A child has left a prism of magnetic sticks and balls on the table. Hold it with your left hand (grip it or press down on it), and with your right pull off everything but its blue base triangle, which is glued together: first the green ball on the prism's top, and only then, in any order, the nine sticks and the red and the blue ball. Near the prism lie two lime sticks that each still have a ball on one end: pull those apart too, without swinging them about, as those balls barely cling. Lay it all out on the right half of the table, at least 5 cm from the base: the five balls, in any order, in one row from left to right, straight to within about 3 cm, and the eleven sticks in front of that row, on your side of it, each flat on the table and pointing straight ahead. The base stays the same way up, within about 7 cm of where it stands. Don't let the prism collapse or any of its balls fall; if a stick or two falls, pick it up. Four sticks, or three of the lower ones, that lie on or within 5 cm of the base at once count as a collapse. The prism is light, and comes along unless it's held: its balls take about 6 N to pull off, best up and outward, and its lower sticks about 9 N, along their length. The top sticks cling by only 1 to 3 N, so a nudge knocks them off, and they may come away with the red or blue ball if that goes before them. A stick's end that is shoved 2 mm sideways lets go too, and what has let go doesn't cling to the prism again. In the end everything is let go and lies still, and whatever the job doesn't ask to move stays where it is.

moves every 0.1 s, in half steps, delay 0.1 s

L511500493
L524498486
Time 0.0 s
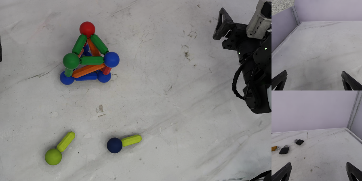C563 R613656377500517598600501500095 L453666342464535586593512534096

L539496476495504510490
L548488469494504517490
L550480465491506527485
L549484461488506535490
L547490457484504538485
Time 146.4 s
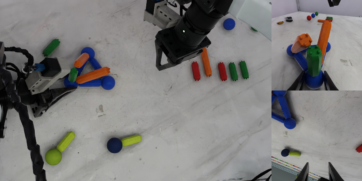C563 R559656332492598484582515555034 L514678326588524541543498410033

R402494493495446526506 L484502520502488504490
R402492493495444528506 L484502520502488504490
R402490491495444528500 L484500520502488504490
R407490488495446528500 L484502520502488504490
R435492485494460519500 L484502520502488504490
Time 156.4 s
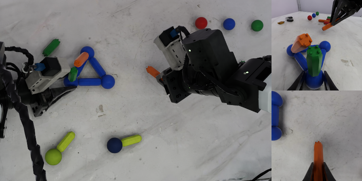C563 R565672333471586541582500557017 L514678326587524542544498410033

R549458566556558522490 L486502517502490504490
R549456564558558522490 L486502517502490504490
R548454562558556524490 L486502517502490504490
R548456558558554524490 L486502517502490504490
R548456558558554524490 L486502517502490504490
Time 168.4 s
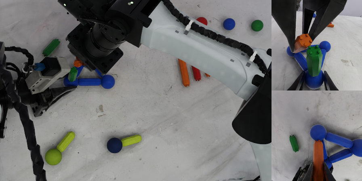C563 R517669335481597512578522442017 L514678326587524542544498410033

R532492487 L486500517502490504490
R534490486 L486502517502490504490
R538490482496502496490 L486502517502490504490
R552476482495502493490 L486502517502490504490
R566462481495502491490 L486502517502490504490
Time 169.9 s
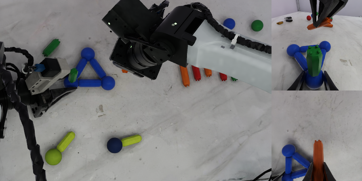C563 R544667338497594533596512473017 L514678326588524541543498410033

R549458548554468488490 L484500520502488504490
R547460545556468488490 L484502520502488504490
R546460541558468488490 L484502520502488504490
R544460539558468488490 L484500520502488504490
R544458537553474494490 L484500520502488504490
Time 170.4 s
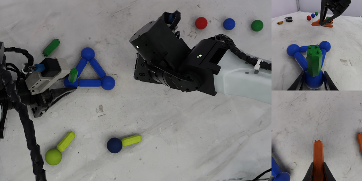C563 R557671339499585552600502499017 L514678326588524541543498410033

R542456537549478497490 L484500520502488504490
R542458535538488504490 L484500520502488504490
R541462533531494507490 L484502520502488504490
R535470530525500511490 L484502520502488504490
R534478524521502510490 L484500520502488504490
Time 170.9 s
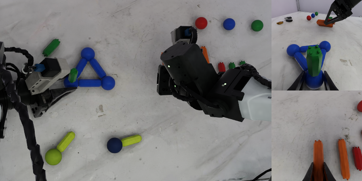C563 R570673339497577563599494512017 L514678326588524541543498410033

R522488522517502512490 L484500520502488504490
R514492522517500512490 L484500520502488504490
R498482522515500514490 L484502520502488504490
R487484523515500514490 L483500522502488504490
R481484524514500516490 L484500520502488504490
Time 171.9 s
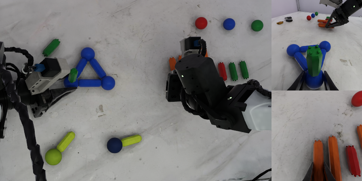C563 R577680340496574567599494512017 L514678326588524541543498410033

R488498519509502509490 L484502520502488504490
R490500515507502507490 L484500520502488504490
R493498511505502507490 L484500520502488504490
R497498510504502504490 L486502521502488504490
R497498508 L484500520502488504490
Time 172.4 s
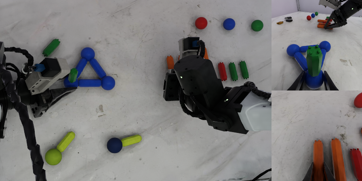C563 R575681341494572569599497512017 L514678326588524541543498410033

R497498506 L484500520502488504490
R499498506 L486502521502488504490
R499498506 L484502520502488504490
R500498504 L484500520502488504490
L484500520502488504490
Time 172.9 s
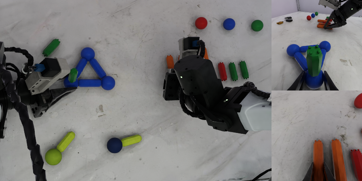C563 R575681342493571570599497512017 L514678326588524541543498410033

L484500520502488504490
L486500521502488504490
L486500521502488504490
L484500520502488504490
R500500500500502502514 L484502520502488504490
R500500500500502502514 L484500520502488504490
R500498500500502502512 L484500520502488504490
L486500521502488504490
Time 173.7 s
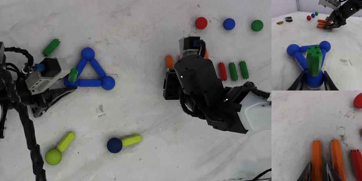C563 R575681342494571570599498511029 L514678326588524541543498410033

L484500520502488504490
L484500520502488504490
R498490500 L484502520502488504490
R498480500 L484500520502488504490
R498458500 L486500521502488504490
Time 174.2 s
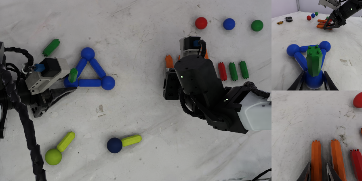C563 R575681342494571570599498511029 L514678326588524541543498410033

R498438500 L486500521502488504490
R475424493506496503500 L484500520502488504490
R453424487510492505500 L484502520502488504490
R435442473515484508500 L486500521502488504490
R425454466521478508500 L486500521502488504490
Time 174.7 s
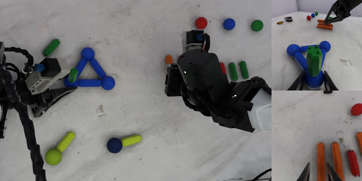C563 R572673340491571570599499514029 L514678326588524541543498410033

R439458473523480509500 L484500520502488504490
R436454477529480513500 L484502520502488504490
R428450478534478516500 L486500521502488504490
R430448482534478518500 L486500521502488504490
R424446482536476518506 L484500520502488504490
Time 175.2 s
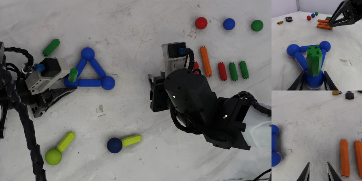C563 R559670332476564573595502530029 L514678326588524541543498410033

R422448481536476520506 L484500520502488504490
R428454482533478516500 L486502521502488504490
R424456478532476518500 L486500521502488504490
R420450477534476520500 L484502520502488504490
R426452478532478518500 L484500520502488504490
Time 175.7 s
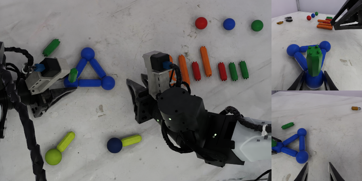C563 R545666327458550576589504546035 L514678326588524541543498410033

R420450475534476520505 L486500521502488504490
R418446473536474522505 L486502521502488504490
R424448476532476522500 L484500520502488504490
R424452478530476521500 L484500520502488504490
R426452482530476523500 L486500521502488504490
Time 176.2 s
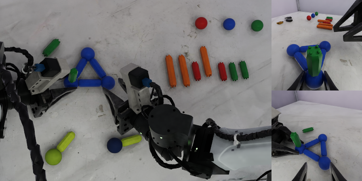C563 R533665321444537574580500560039 L514678326588524541543498410033

R425456484528478523500 L486500521502488504490
R430454482526478523500 L484500520502488504490
R443448486520484522500 L484500520502488504490
R454454493516488522500 L486500521502488504490
R464464498512490519500 L486500521502488504490
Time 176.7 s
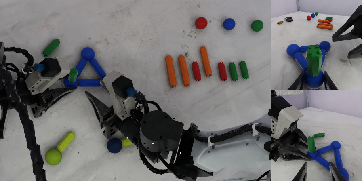C563 R524666319435527571573498568039 L514678326588524541543498410033

R468476501510492515500 L484500520502488504490
R474480503511494513500 L484500520502488504490
R473476505511494513500 L486502521502488504490
R475476505509494513500 L486502521502488504490
R477476506509496513500 L484500520502488504490
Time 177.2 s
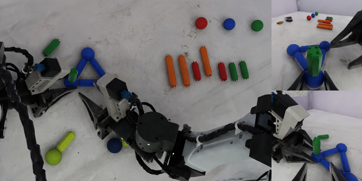C563 R520668319431524569570498571039 L514678326588524541543498410033

R481472506509496513500 L486500521502488504490
R483470504509498513500 L484500520502488504490
R485468504507498513500 L484500520502488504490
R485468504507498513500 L486502521502488504490
R486470502507498511500 L486500521502488504490
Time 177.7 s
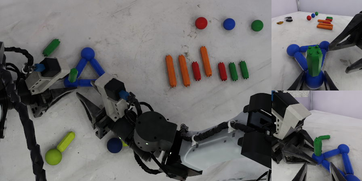C563 R520668319430522568570498572039 L514678326588524541543498410033

R486470502507498511500 L486500521502488504490
R490474503505498509500 L484500520502488504490
R494482501503500506500 L484502520502488504490
R498492500 L484500520502488504490
L486500521502488504490
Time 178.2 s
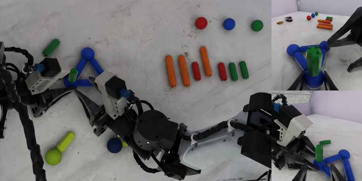C563 R518665320429517568569499572039 L514678326588524541543498410033

L486500521502488504490
L484500520502488504490
L486500521502488504490
R493502509 L486500521502488504490
R486504517 L484500520502488504490
R480506522500502498500 L484500520502488504490
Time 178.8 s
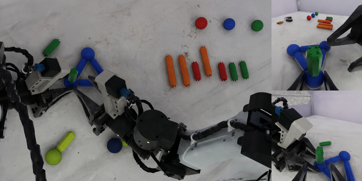C563 R517664320429516569569500572039 L514678326588524541543498410033

R483512522 L486500521502488504490
R490516515499500492500 L486500521502488504490
R493518511497500492500 L486500521502488504490
R493520511497500492500 L486500521502488504490
R489520509497500492500 L486500521502488504490
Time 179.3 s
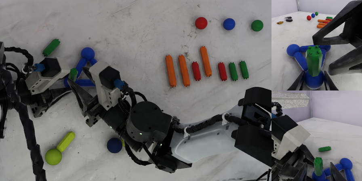C563 R514662324430514570571500571039 L514678326588524541543498410033

R491522511497500492500 L484500520502488504490
R491522509497500492500 L484500520502488504490
R495520508497500492500 L484500520502488504490
R500520504497498494500 L486500521502488504490
R502518500497498494500 L486500521502488504490
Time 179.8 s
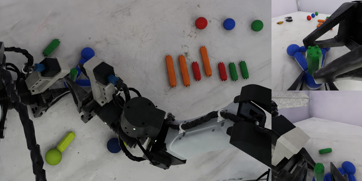C563 R512663326430515570571500571039 L514678326588524541543498410033

R502518500497498494500 L484500520502488504490
R502516500499500494500 L484502520502488504490
R502516500499500494500 L486500521502488504490
R502514500499500494500 L486500521502488504490
R502510500 L484500520502488504490
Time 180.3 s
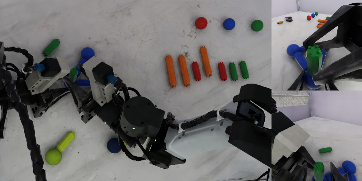C563 R512664326430516570571500571039 L514678326588524541543498410033

R502506500 L484500520502488504490
L486500521502488504490
L486502521502488504490
L484500520502488504490
R500500500500500500461 L484500520502488504490
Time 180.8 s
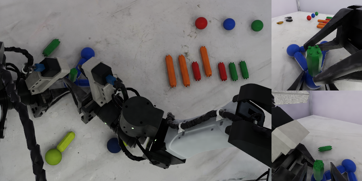C563 R512665326430517570571499571039 L514678326588524541543498410033

R500500500500500500461 L486500521502488504490
R500500500500500500483 L486500521502488504490
R500500500500500500485 L486500521502488504490
R500500500500500500485 L484500520502488504490
R500500500500500500485 L486500521502488504490
R506498501 L486500521502488504490
R510498503 L486500521502488504490
R516498504 L486500521502488504490
R521496506 L486500521502488504490
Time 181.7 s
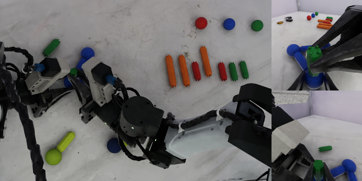C563 R512665326430517569570499571016 L514678326588524541543498410033

R527494507 L486500521502488504490
R535494508 L486500521502488504490
R539492510 L486500521502488504490
R545492513500508496490 L483500522502488504490
R554478518500510496490 L479500524502486504490
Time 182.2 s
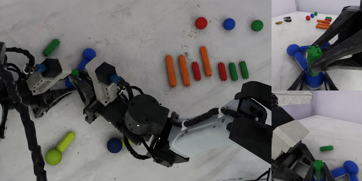C563 R513665326426517565566501575016 L515678325588524540542498409033

R566464523498512496490 L477500526502484504490
R562462525489514493490 L479500526502486504490
R546454517481514492490 L486500521502490504490
R541466512471514489490 L490500517502492504490
R547488511462516484490 L490500517502492504490
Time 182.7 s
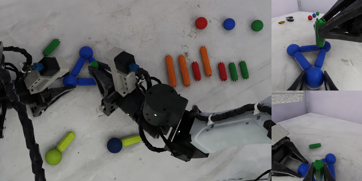C563 R523660330432524569571500570016 L514678326587524542544498410033

R553506514456520479490 L490500517502492504490
R553512514452520477490 L490500517502492504490
R555514512450520476490 L490500517502492504490
R557516510450518476490 L490500517502492504490
R560518506448518476490 L490500517502492504490
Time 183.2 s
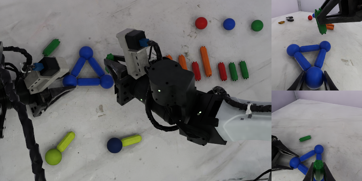C563 R531660334444548567579507561016 L514678326587524542544498410033

R560520503448518476490 L490500517502492504490
R559518498448518478490 L490500517502492504490
R559514496448518478490 L490500517502492504490
R559512494448518478490 L490500517502492504490
R559514494448516478490 L490500517502492504490
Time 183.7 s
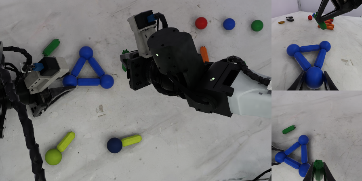C563 R541663339460573556587511548016 L514678326587524542544498410033

R561524491446516476490 L490500517502492504490
R564538487445516472490 L490502517502492504490
R566540483443516470490 L490500517502492504490
R564534483443516472490 L490500517502492504490
R564528483445516472490 L490500517502492504490
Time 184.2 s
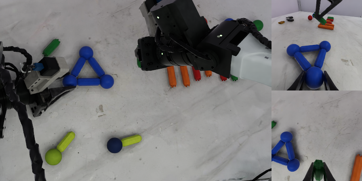C563 R550665343476590536593512534016 L514678326587524542544498410033

R564526481445516472490 L490500517502492504490
R565530477443516472490 L490500517502492504490
R565530473443516472490 L490500517502492504490
R564534471443516472490 L490500517502492504490
R560534466443516472490 L490500517502492504490
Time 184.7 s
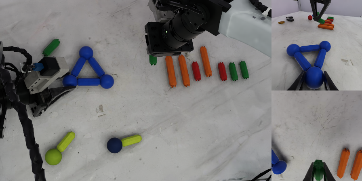C563 R559670347491599512598506521016 L514678326587524542544498410033

R546536463450514476490 L490500517502492504490
R537534458458510479490 L490500517502492504490
R529528457466508482490 L490500517502492504490
R522520462475506487490 L490500517502492504490
R518516468481504490490 L490500517502492504490
